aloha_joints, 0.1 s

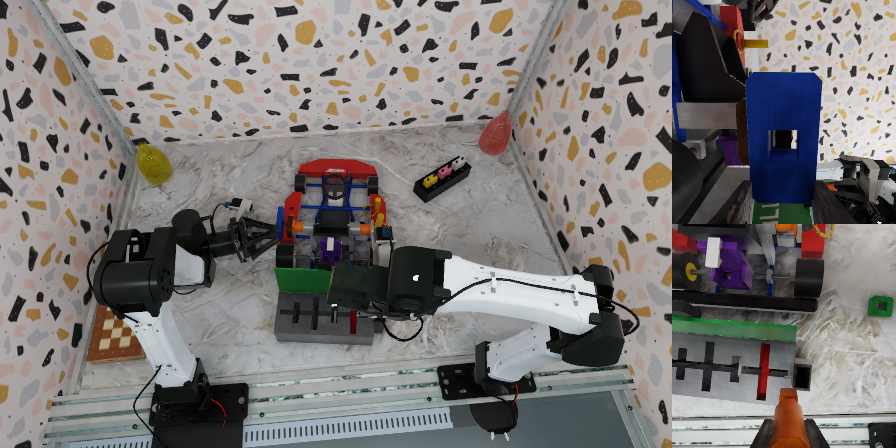R joints 75 81 82 -83 25 76, 132 -75 213, 45 3 -89, -4 -100 -5, 19. L joints -1 112 36 67 81 -81, 330 132 125, 13 -99 -2, 0 -2 100, 36. Camera -157 17 910, 54 -3 -84, -8 -100 -2
[-0.009, 1.962, 0.622, 1.177, 1.417, -1.418, 0.39, 1.313, 1.409, 1.434, -1.446, 0.434, 1.330, 0.21]

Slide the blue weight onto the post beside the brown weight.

[0.010, 1.980, 0.641, 1.063, 1.461, -1.348, 0.27, 1.320, 1.429, 1.426, -1.502, 0.490, 1.414, 0.06]
